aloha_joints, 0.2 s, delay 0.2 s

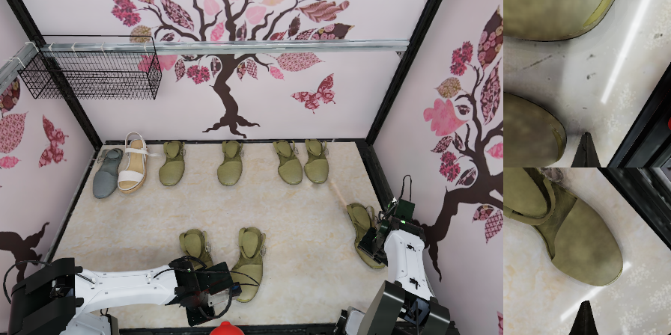R joints -29 70 45 -49 0 15, 211 -423 76, 23 -13 -96, -69 -72 -6, 0. L joints -70 88 47 -45 1 4, 86 73 19, 2 -6 -100, -96 -29 0, 0. Camera -124 -50 884, 64 -2 -77, -3 -100 1
[-1.225, 1.530, 0.816, -0.793, 0.024, 0.072, 0.00, -0.501, 1.220, 0.777, -0.848, 0.005, 0.266, 0.00]

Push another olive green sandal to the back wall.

[-1.224, 1.531, 0.816, -0.785, 0.024, 0.070, 0.00, -0.724, 1.113, 0.702, -0.879, -0.001, 0.433, 0.00]
